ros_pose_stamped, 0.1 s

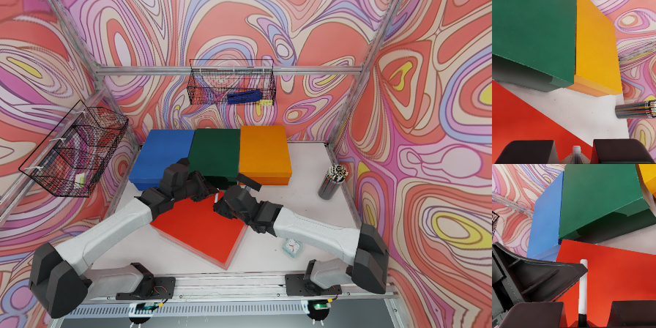R 220 46 208, 66 54 -52, 1 -71 -71, 8. L 285 53 205, 63 -55 -55, 1 -71 71, 7. Camera -123 -52 866, 64 -2 -77, -2 -100 0
right_pose: {position: {x: 0.2205, y: 0.0456, z: 0.2082}, orientation: {x: -0.863, y: 0.130, z: -0.329, w: 0.360}}
right_gripper: {position: 0.0083}
left_pose: {position: {x: 0.2852, y: 0.0530, z: 0.2050}, orientation: {x: 0.871, y: 0.133, z: 0.305, w: 0.360}}
left_gripper: {position: 0.0070}

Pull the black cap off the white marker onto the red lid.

right_pose: {position: {x: 0.1908, y: 0.0400, z: 0.2013}, orientation: {x: -0.867, y: 0.127, z: -0.328, w: 0.354}}
right_gripper: {position: 0.0000}
left_pose: {position: {x: 0.2931, y: 0.0529, z: 0.2029}, orientation: {x: 0.873, y: 0.133, z: 0.303, w: 0.358}}
left_gripper: {position: 0.0000}
